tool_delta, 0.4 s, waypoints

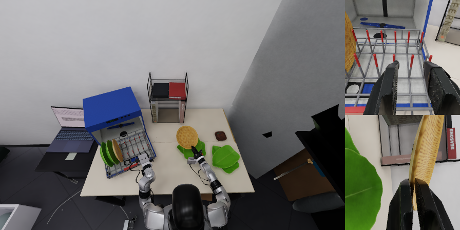R 156 910 471, -45 5 89, 6 -100 8, 6. L -188 850 393, -39 22 89, 91 -6 42, 27. Camera 1051, 1 76 65, 100 -1 0

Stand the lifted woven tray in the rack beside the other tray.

R538525489452507509494 L508622452447495489501
